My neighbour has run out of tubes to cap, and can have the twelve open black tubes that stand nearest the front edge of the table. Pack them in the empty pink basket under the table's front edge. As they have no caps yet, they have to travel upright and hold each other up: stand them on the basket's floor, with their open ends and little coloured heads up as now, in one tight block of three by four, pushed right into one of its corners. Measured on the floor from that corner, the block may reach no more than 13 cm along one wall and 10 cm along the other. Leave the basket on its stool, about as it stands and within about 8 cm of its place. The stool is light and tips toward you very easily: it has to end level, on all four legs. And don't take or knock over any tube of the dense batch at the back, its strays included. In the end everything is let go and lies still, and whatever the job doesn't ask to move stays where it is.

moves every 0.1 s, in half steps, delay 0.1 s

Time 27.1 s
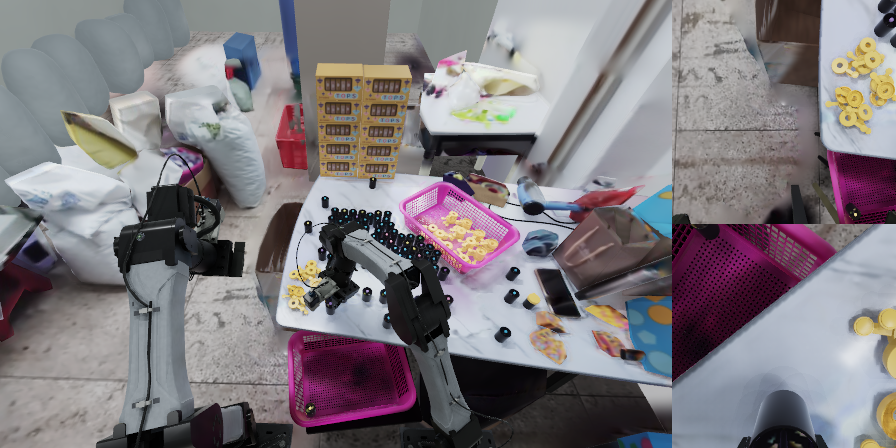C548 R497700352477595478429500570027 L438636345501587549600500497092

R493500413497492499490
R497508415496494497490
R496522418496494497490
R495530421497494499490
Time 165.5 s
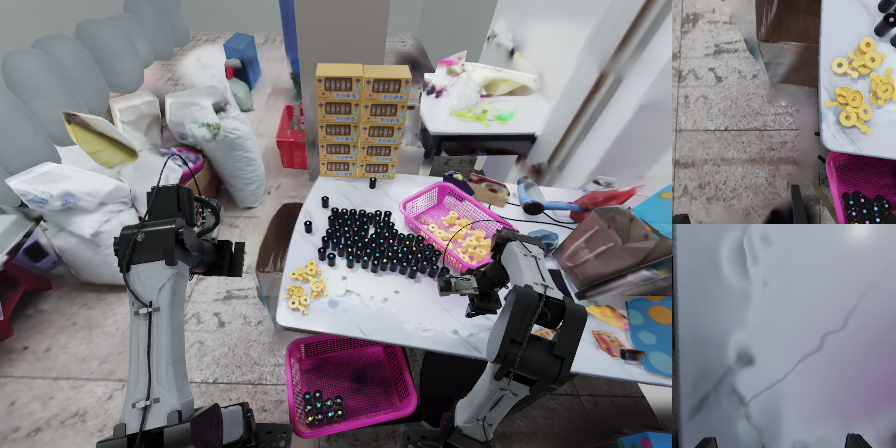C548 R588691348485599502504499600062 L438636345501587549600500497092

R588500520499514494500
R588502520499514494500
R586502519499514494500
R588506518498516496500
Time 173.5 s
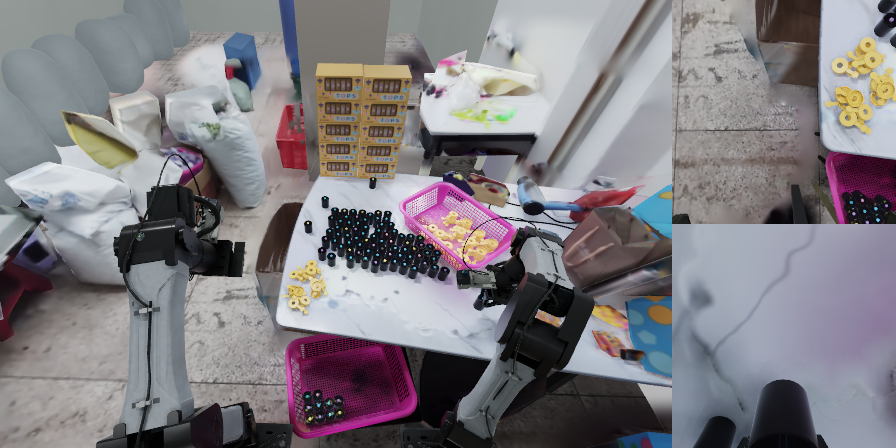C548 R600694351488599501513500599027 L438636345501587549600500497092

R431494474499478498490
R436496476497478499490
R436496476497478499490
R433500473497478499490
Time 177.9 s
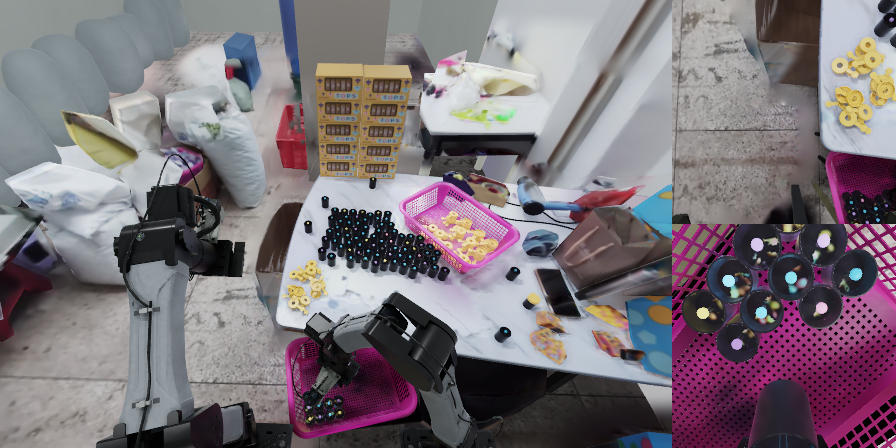C548 R500735315493599492419499558027 L438636345501587549600500497092

R487534501496490497490
R489530501496492497490
R491526500496494497490
R494520501
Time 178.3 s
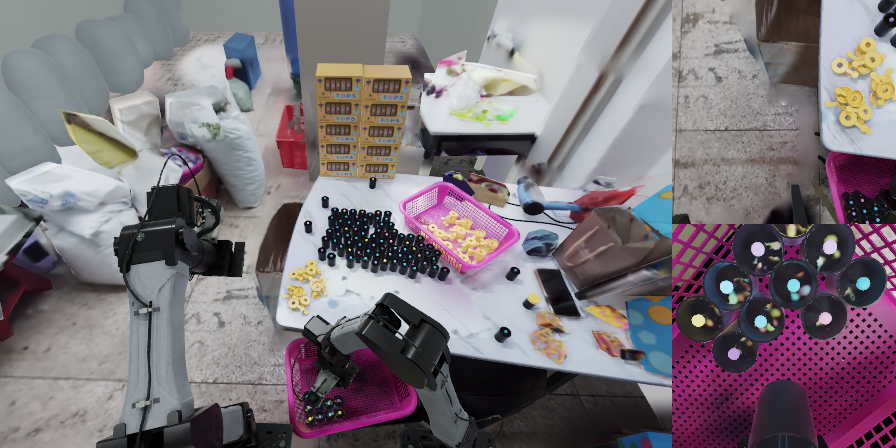C548 R499738314493599492417499556027 L438636345501587549600500497092

R494520501
R494520501
R494520501
R497514499
R497508499
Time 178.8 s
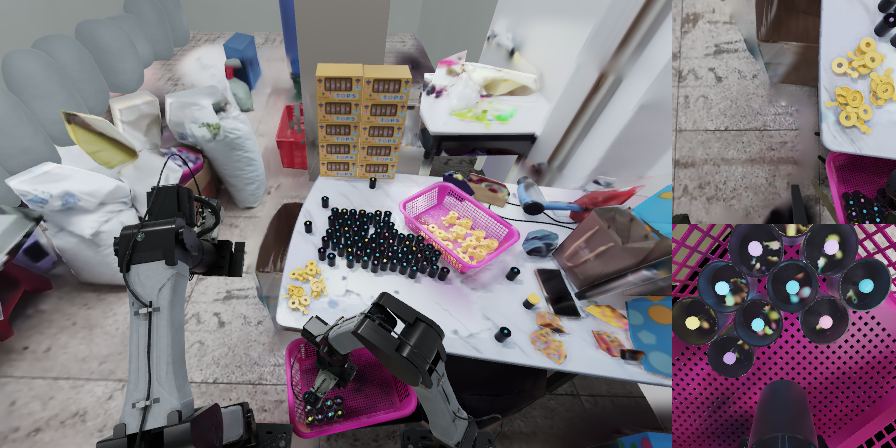C548 R499740315494599491417500555027 L438636345501587549600500497092

R496502500
hold
hold
hold
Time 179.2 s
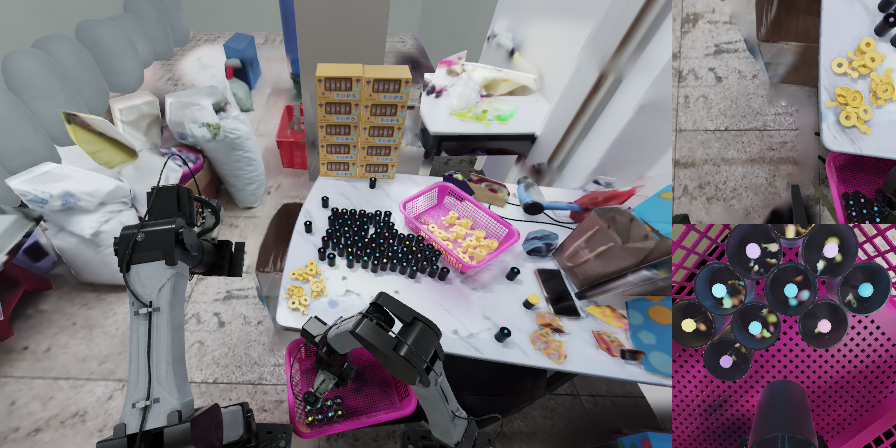C548 R498740315494599490416500555027 L438636345501587549600500497092

hold
R496520493
R492540489
R495536487
R501534490
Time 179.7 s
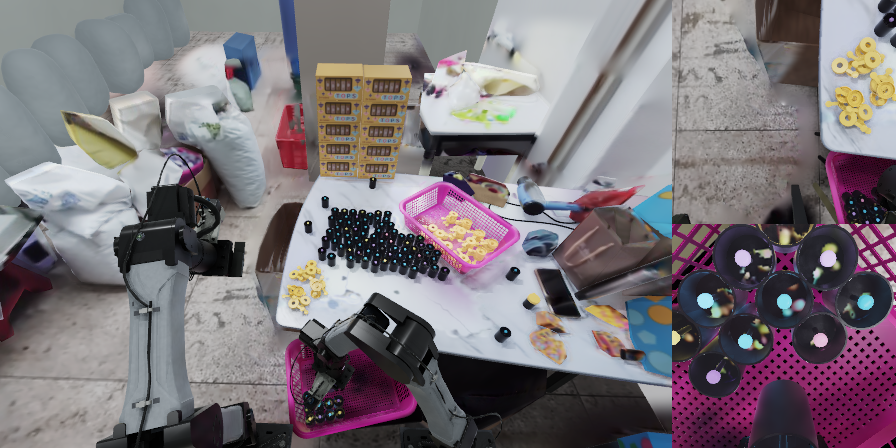C548 R497744314494599490415500553027 L438636345501587549600500497092

R501532497
R504532498
R503528494
R501524493
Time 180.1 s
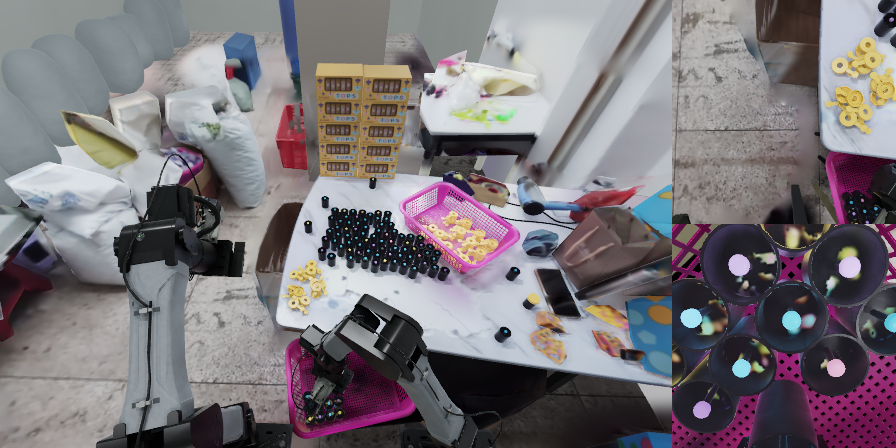C548 R497750313494599490415500552027 L438636345501587549600500497092

R499518494
R496510493
R491504491
R489502492
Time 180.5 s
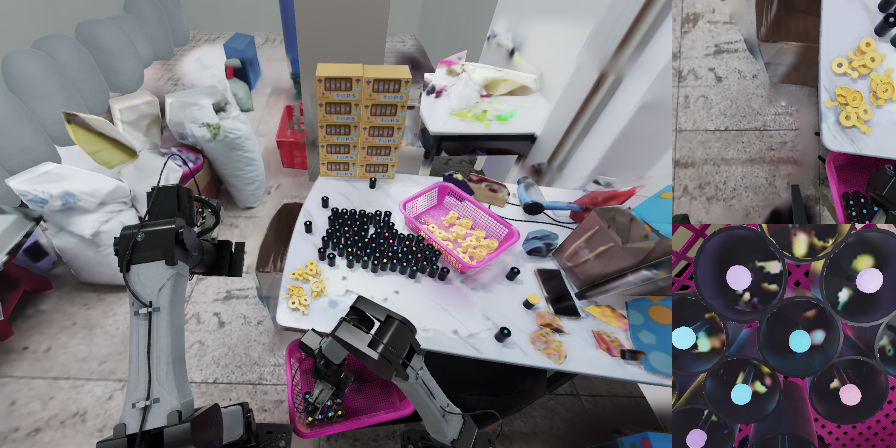C548 R496752312494599490415501552027 L438636345501587549600500497092

R489502492500506500490
R491502491500506500490
R493500495500506500490
R498500496500506500490
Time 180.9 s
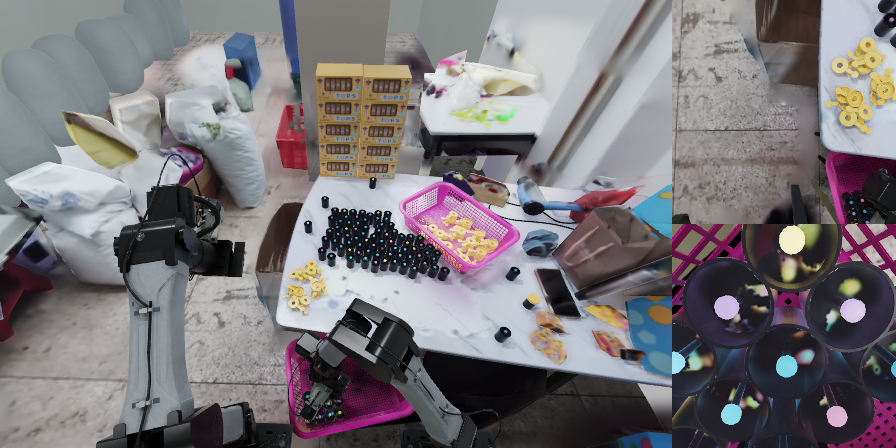C548 R494752311494599490415500552027 L438636345501587549600500497092

R501500497499506498490
R501500497499506498490
R501500497499506498514
R502500499499506498508
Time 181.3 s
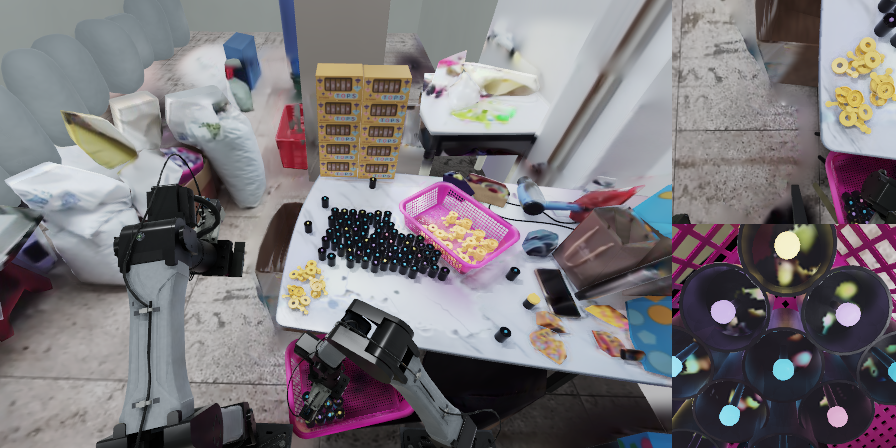C548 R494752311494599490415500552029 L438636345501587549600500497092

hold
hold
hold
hold
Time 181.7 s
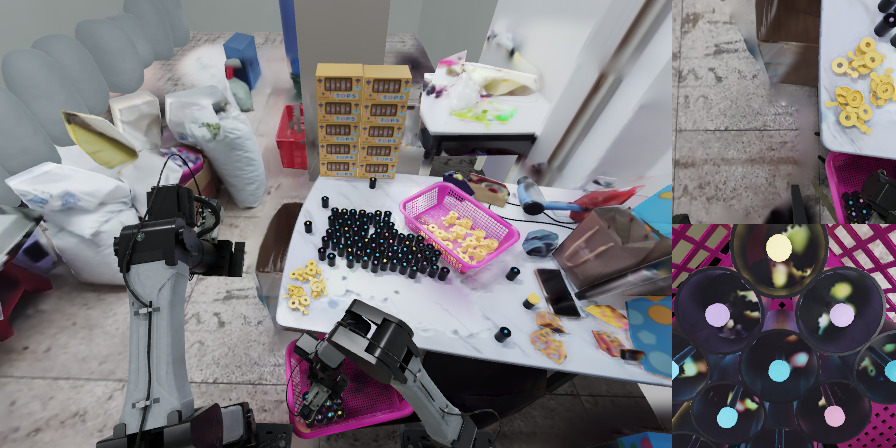C548 R494752310494599490416500554035 L438636345501587549600500497092

hold
R508500510
R513498520
R516496525
R521496530
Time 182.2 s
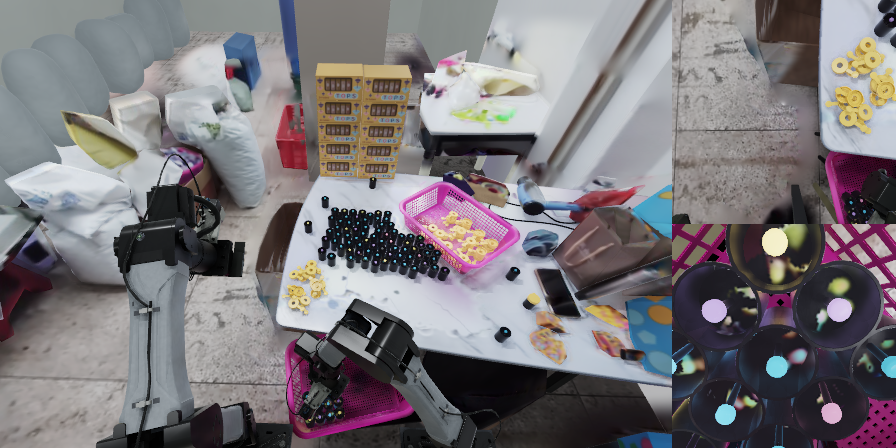C548 R494752311494599491417500555035 L438636345501587549600500497092

R516486521
R509478513
R519434501503510501500
R529392498506524503500
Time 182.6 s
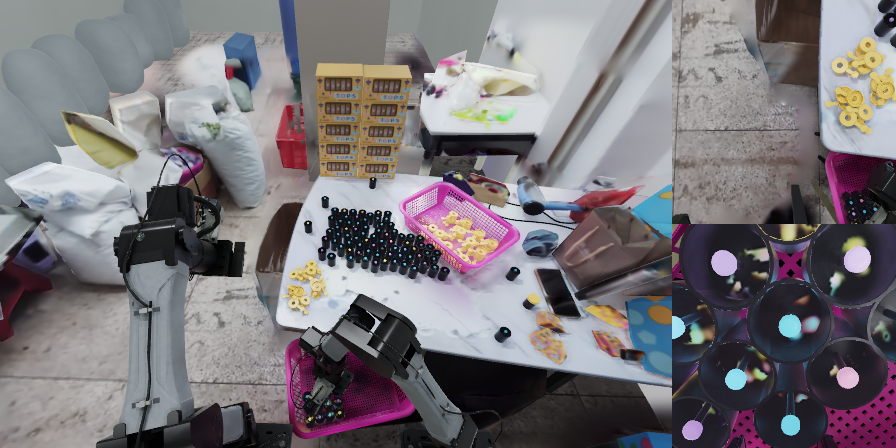C548 R498752313496599489417503556035 L438636345501587549600500497092

R550368504509536504500
R569374513509542504500
R593398515507546501500
R603412514505544497500
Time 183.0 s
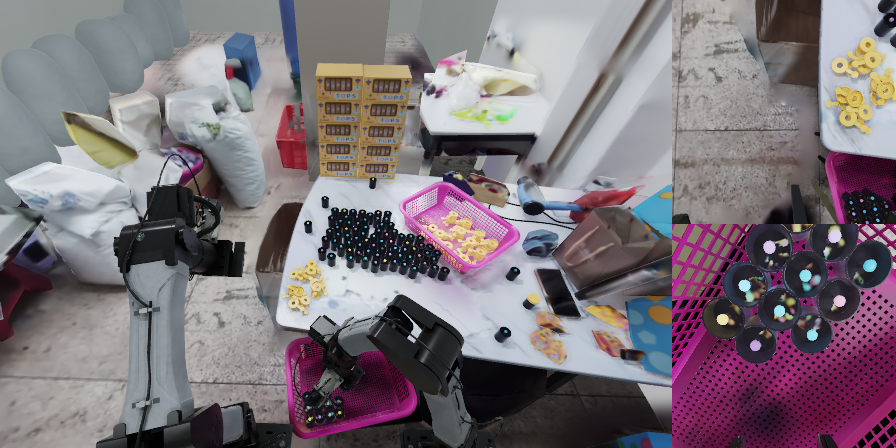C548 R505733313493599491427501569035 L438636345501587549600500497092

R609418516507542496500
R611422519507542496500
R604434518507536496500
R594448517507530496500
